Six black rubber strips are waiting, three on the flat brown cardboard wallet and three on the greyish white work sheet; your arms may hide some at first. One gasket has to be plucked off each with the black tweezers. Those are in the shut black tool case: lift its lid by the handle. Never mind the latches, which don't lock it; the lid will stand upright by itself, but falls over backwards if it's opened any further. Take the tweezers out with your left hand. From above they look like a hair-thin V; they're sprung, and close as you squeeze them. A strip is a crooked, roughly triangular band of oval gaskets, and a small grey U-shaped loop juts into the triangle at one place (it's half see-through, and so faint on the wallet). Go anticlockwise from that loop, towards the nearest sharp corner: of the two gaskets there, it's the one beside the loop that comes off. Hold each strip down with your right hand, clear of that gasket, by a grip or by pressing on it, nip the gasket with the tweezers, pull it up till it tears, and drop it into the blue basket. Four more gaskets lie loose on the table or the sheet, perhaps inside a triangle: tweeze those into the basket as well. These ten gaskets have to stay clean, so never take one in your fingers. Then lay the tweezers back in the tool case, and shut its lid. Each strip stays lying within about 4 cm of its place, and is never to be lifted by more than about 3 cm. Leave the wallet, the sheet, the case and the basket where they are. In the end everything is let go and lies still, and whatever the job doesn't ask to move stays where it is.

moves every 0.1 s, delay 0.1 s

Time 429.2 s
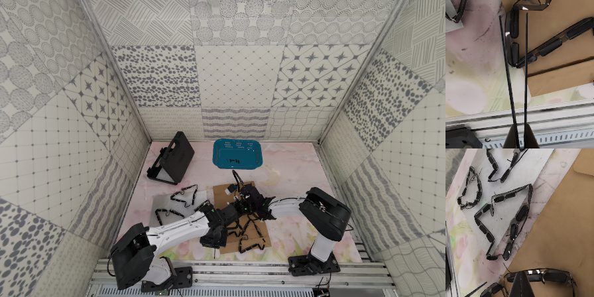C549 R496717337421561508554562557000 L489710299501599486599497485007

L502499501
L502499501
L502499501
L502499501
L502499501
L502499501
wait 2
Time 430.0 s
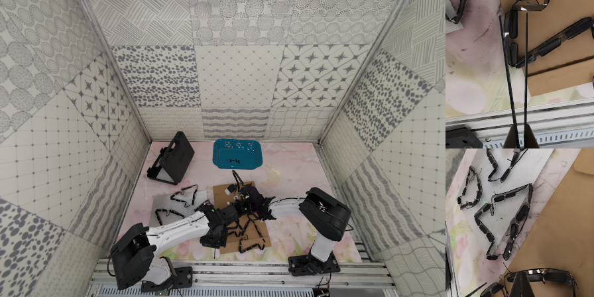C549 R496717337421561508554562557000 L489710299501599486599496485007

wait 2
R502508499498500499500 L500503499499500501500
R503516497497500497500 L500506497498500502500
R503521496496500496500 L499508496497501503500
R503520496496500496500 L499509496497501503500
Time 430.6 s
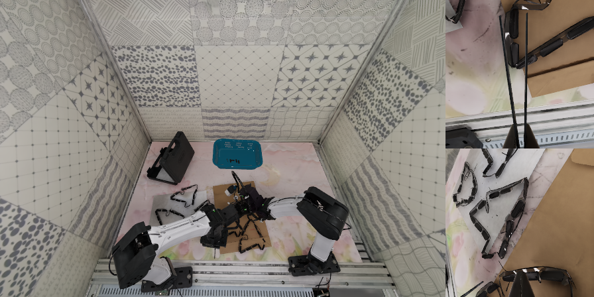C549 R497721336423564506556562555000 L489712299499599484599498485007

R502515497497500497500 L499507496497501503500
R502511497498500498500 L500506496498501502500
R501506498 L500504496
R500503499 L501502497
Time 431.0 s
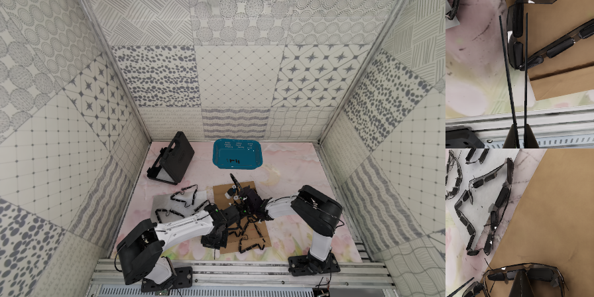C549 R497725336425566504558561554000 L488714299496598482599501484007

R500503499 L500502498
R500502499 L500502498
R500502499 L500501498
R501502499 L500501497
R500502499 L500501497
R501502499 L499502498
R501502499 L499501498
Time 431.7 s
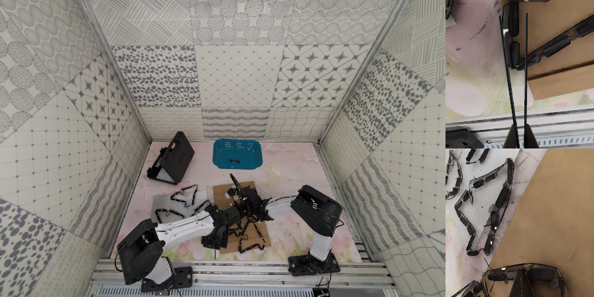C549 R497725336425566504557561554000 L489714298496598483599501483007

R501502499 L498501498
R501502499 L498501498
R501502499 L498501499
R502502499
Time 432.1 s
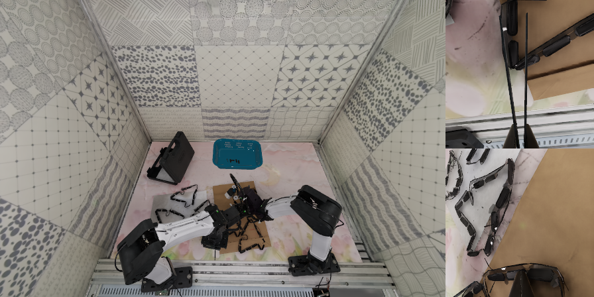C549 R497725336425566504557562554000 L489714298496598482599501483007

R502502499
R501502499
R502504499 L498504499499501502500
R502507498498500498500 L497508498497503504500
R503506498 L497507498497503503500
R503506498 L498505499498502502500
R503506498
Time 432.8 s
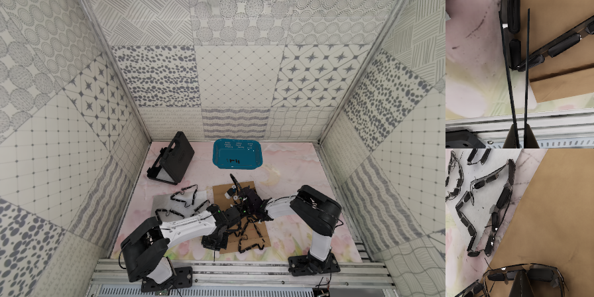C549 R497725336425566504557562554000 L488716298493598480598503482007

R503506498
R503506498
R503506498
R503506498
R503506498
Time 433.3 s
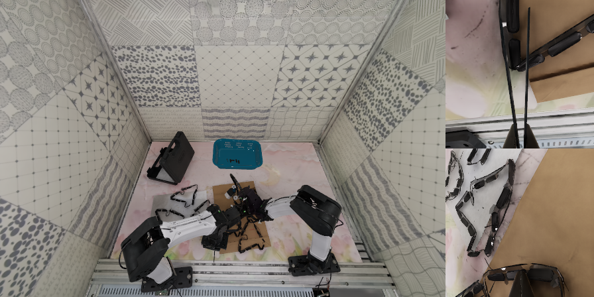C549 R497725336425566504557562554000 L488716298493598480598503481007

R503506498
R503506498
R503506498
R504506498
R504506498
R504506498 L499500502
R504506498 L498500504500498501500
R504506498 L498500504
R504506498 L498500503
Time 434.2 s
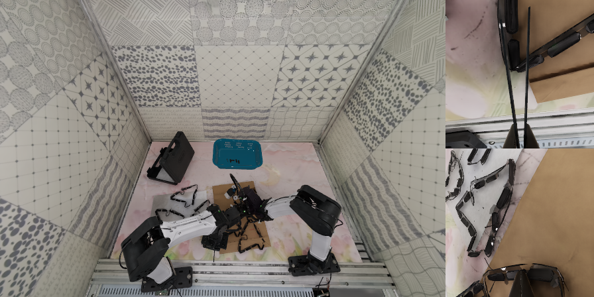C549 R496725336425565504557562554000 L488716298493598480598503481007

R504506498 L499499503
R504506499 L500499502
R504506498 L500499502
R504506498 L499499502
R504506498 L500499502
R504506498 L500499502
R504506498
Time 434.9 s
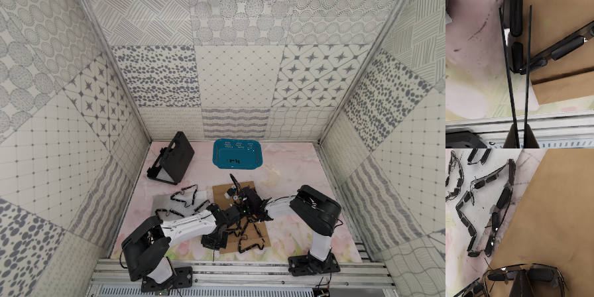C549 R496725336425565504557562554000 L488716298493598479598504482007

R504506498
R504506498
R504506498
R504506498
R504506498
R504506498
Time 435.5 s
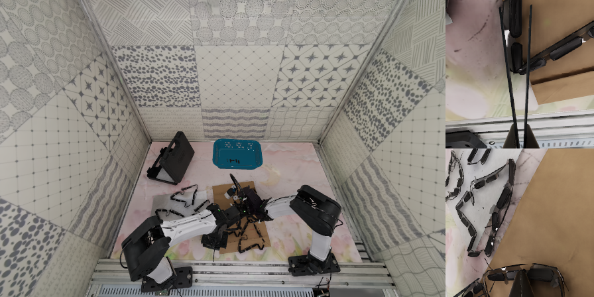C549 R496725336425565504557562554000 L488716298493598479598504482007

R504506498
R504506498 L500494501495499501500
R504506498 L501488503490499501500
R504506498 L501484504483499503500
R504506498 L500482501478500503500
R504506498 L498484497476501504500
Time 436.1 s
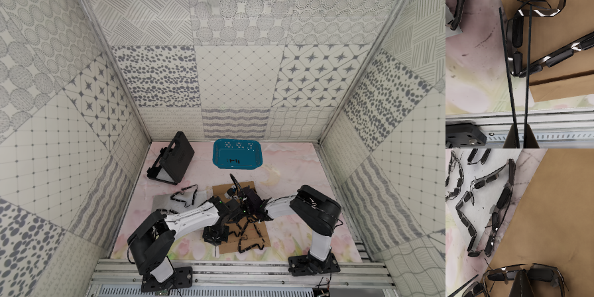C549 R496725336425565504557562554000 L489712303492595469599504486007

R504506498 L496485493477502503500
R504506498 L495489490483502502500
R504506498 L495492488489502501500
R504506498 L495494488493502500500
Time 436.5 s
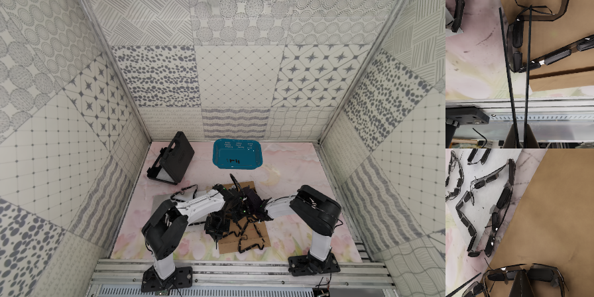C549 R496725336425565504557562554000 L489710304489588455599505486007

R504506499 L497496490495502500500
R504506498 L498497492496502500500
R504505498 L499497493497501500500
R504506498 L499498494
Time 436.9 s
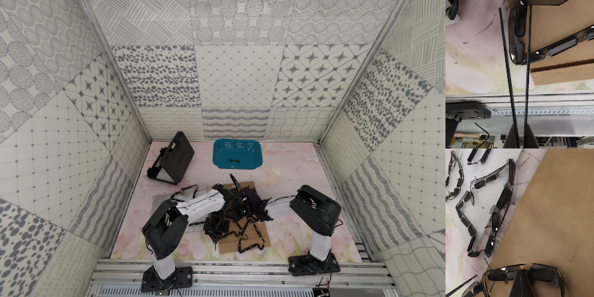C549 R496725336425565504557562554000 L488710303488587452599505485007

R504506499 L499499496
R504506498 L499499498
R504506498
R504506498
